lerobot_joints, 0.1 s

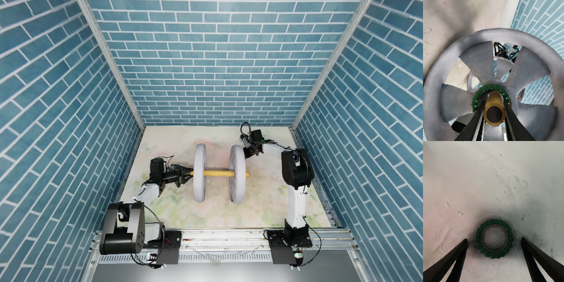R joints 13 125 87 -23 -9 -17, 498 -168 18, 42 25 -87, 53 -85 1, 83. L joints 2 75 27 9 64 -85, 282 162 141, 37 -89 -28, 57 -2 82, 29. Camera -109 75 879, 63 -2 -77, -1 -100 1
{"right_j1.pos": 12.6, "right_j2.pos": 125.1, "right_j3.pos": 86.7, "right_j4.pos": -22.8, "right_j5.pos": -9.4, "right_j6.pos": -17.1, "right_grip.pos": 90, "left_j1.pos": 1.7, "left_j2.pos": 75.1, "left_j3.pos": 27.4, "left_j4.pos": 9.3, "left_j5.pos": 63.6, "left_j6.pos": -85.3, "left_grip.pos": 31}

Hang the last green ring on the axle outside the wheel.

{"right_j1.pos": 12.7, "right_j2.pos": 125.3, "right_j3.pos": 86.4, "right_j4.pos": -22.0, "right_j5.pos": -9.4, "right_j6.pos": -16.4, "right_grip.pos": 92, "left_j1.pos": 1.7, "left_j2.pos": 75.1, "left_j3.pos": 27.4, "left_j4.pos": 9.3, "left_j5.pos": 63.6, "left_j6.pos": -85.3, "left_grip.pos": 0}
